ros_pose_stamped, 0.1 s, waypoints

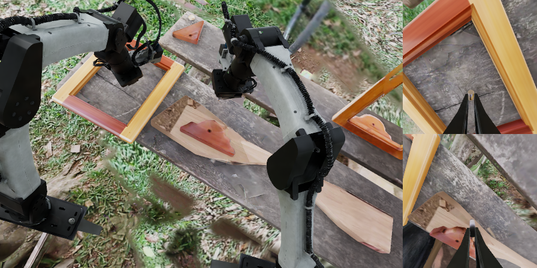R 420 -40 98, 7 10 -99, 41 -91 -6, 9. L 412 229 44, 22 -12 -97, -67 -74 -6, 10. Camera -5 17 712, 43 -5 -90, 26 -95 17
right_pose: {position: {x: 0.4198, y: -0.0401, z: 0.0983}, orientation: {x: -0.976, y: -0.210, z: -0.045, w: 0.043}}
right_gripper: {position: 0.0086}
left_pose: {position: {x: 0.4125, y: 0.2290, z: 0.0438}, orientation: {x: 0.925, y: -0.360, z: 0.123, w: 0.016}}
left_gripper: {position: 0.0097}

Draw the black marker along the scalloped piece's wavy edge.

right_pose: {position: {x: 0.4195, y: -0.0540, z: 0.0997}, orientation: {x: -0.979, y: -0.200, z: -0.039, w: 0.018}}
right_gripper: {position: 0.0000}
left_pose: {position: {x: 0.3963, y: 0.2354, z: 0.0177}, orientation: {x: 0.934, y: -0.347, z: 0.077, w: 0.030}}
left_gripper: {position: 0.0000}
